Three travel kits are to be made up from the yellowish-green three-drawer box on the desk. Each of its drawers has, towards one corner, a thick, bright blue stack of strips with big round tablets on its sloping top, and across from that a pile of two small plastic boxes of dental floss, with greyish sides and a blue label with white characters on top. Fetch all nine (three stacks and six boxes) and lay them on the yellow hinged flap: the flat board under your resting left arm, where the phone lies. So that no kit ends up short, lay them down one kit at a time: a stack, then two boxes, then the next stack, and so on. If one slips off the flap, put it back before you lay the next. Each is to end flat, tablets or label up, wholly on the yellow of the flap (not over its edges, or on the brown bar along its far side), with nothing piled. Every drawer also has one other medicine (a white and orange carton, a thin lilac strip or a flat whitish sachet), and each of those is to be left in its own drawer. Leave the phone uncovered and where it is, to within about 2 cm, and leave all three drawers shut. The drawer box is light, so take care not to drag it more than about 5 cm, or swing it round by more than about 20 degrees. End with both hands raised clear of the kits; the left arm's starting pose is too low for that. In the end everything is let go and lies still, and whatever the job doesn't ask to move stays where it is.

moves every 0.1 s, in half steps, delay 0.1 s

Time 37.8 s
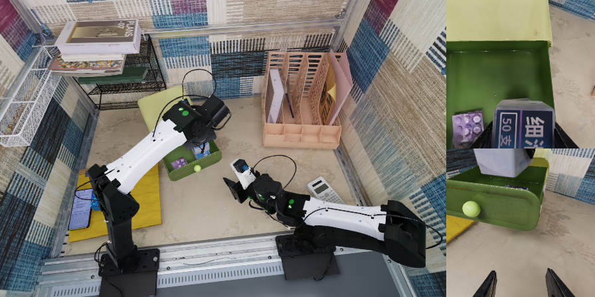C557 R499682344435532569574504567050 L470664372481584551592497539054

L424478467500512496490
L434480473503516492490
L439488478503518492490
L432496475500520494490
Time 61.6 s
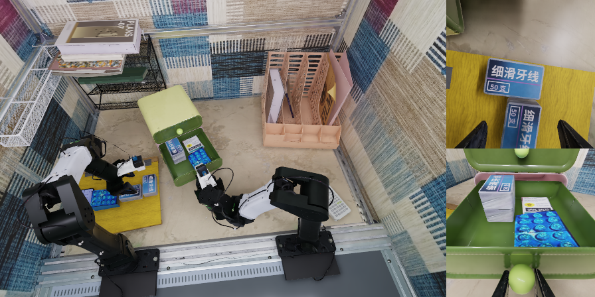C557 R471699351455530584588502547023 L414701344542590508534493406073

R511482481506504504490 L547462519504452502500
R507482492504504504490 L545464523506450502518
R504482496504504504490 L543466523506448504518
R504482496504504504528 L538468525506448504510
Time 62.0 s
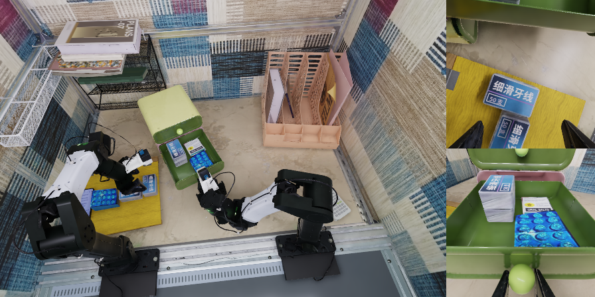C557 R473699349455530584588502547023 L422697346539591516552492415086

R504482496504504504528 L534468526506446506500
R504484496504504504519 L528470528505444508500
R504500498 L528470528505444510500
R517512485500504496500 L526468530507444511500
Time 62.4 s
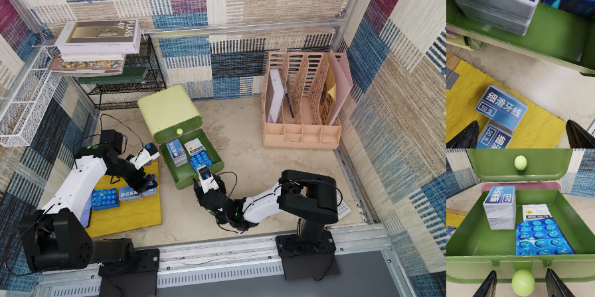C557 R472695348454526585588505546050 L429693347536591522568492427090

R526516470500504494500 L526468532509442511500
R549518463498490494500 L526464536511440511500
R568516471496480496500 L525460540513440511500
R583516490494474498500 L523458546517440511500
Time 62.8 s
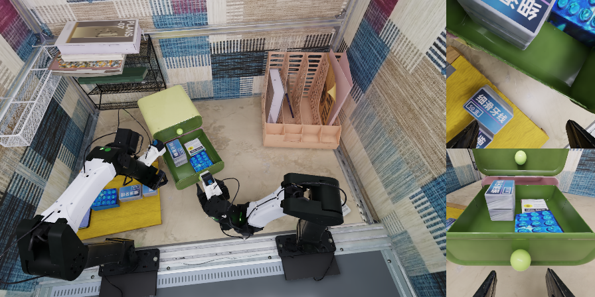C557 R477696343453527584588503548050 L437692348526593526584492446090

R574516501494468498500 L523452552519442511500
R548514503496470498500 L515456549519450509500
R542518501496468498500 L519458549519448509500
R542518497494466496500 L523460550519446509500
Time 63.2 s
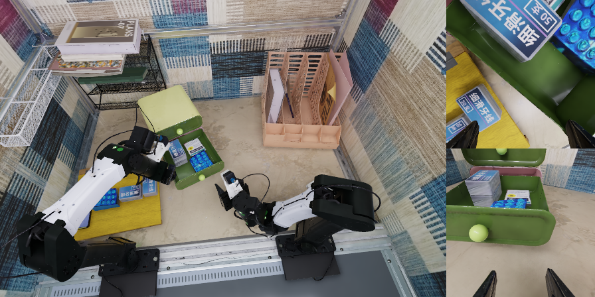C557 R492698344447529580584503555050 L442689351516594531594496466090

R538518495494468496500 L535458550519442509500
R526512494496470498500 L535458550519438509500
R503520486494474494500 L535460548517434509500
R493524482495478492500 L535464546517432509500
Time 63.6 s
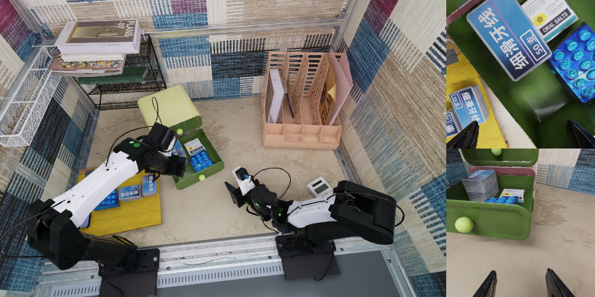C557 R500698346440528575579505561050 L450687355505594535599499488090

R489518485496484494500 L535466546517434509500
R495518490496490494500 L531468544517438511500
R499516492496492494500 L516470535517450509500
R498516494496494496500 L510470531515456509500
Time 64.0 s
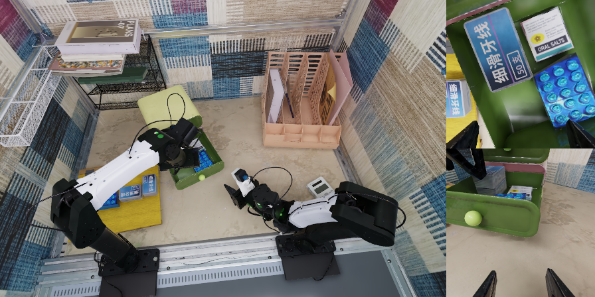C557 R499699345436529571575504566050 L458685359493593535599502514090

R500516496496496496500 L504472526515462509500
R502514496 L510472529515466511500
R500510498 L508476525515472511500
R502506500 L505476520515478511500
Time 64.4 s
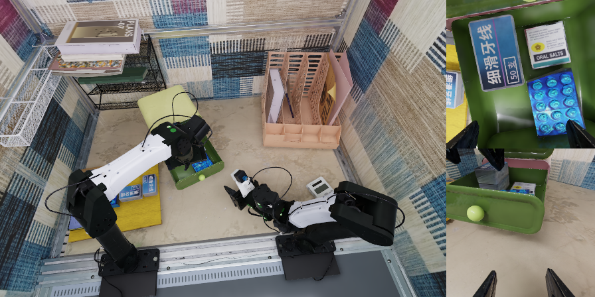C557 R499700344435531569573504568050 L461684362486593534595503531090

L501474520515480509500
L503474522515480509500
L506474524513480509500
L505476520513484509500
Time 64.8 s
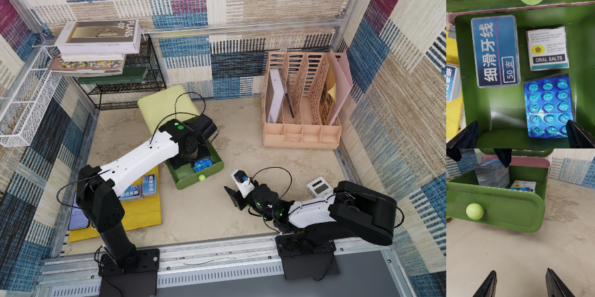C557 R499701344435532569573504568050 L463684363481593533592504540090

L497478516513490511500
L491478511513494511500
L491476513513498509500
L493476516513498509500
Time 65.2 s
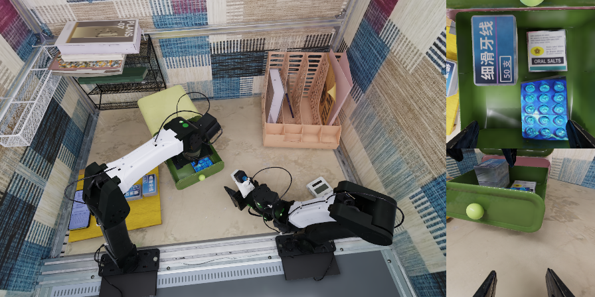C557 R499701344435532569573504568050 L464684363479593532589505545090

L495476518513500509500
L495480516514500507500
L493488512510500507500
L493496508506500504500
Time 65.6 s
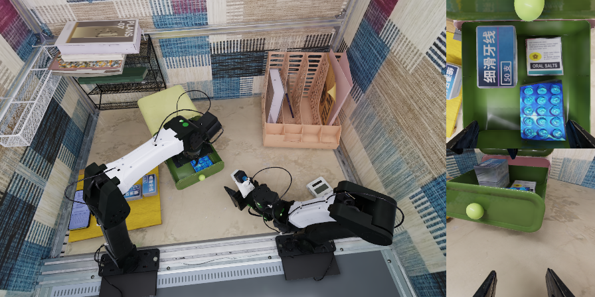C557 R499701344435532569573504568050 L464682365477591536589505545090

L496498504
hold
hold
hold
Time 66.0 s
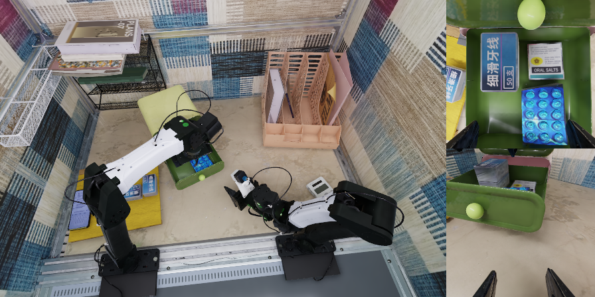C557 R499701344435532569573504568050 L463681365475589537589506546090

hold
L515512511502502494500
L530524524505504488500
L542542537509504485500
L549558541509506483500
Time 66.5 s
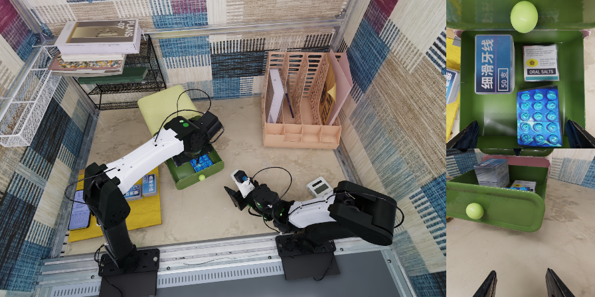C557 R499701344435532569573504568050 L464681367477589539589503546090

L542576535505504484500
L532584526503504486500
L521578513501504490500
L514570507499504492500
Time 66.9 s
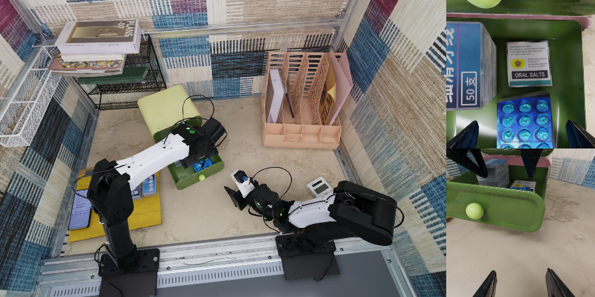C557 R499701344435532569573504568050 L469692371481588543589498545090

L512550505498502494500
L508534503496502496500
L508522503496502496493
L506516500496502496493
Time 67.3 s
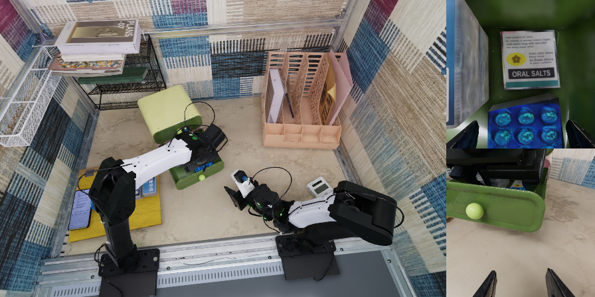C557 R499701344435532569573504568050 L469698371482588543590497544089

L504516498496502498495
L504516498494502498500
L502516498494502498500
L502516498494502498500
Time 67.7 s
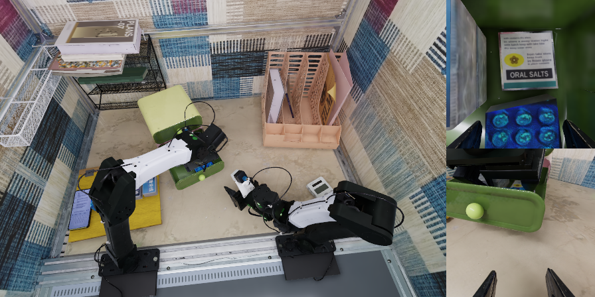C557 R499701344435532569573504568050 L470699371482588543590496544084

L504514496496502498460
L502510498496502498460
L500506500498500500460
L500506500498500500460
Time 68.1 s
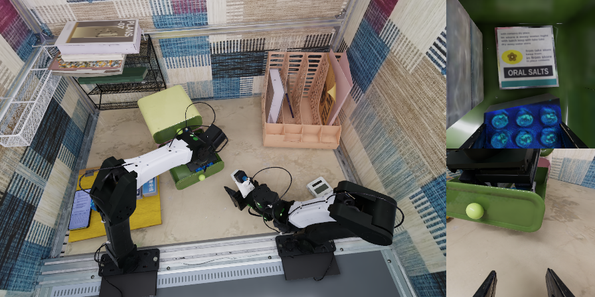C557 R499701344435532569573504568050 L470700371483589542590496543067

L500506498498500500460
L500488498
L498470496496500500490
L500440496
L500410498
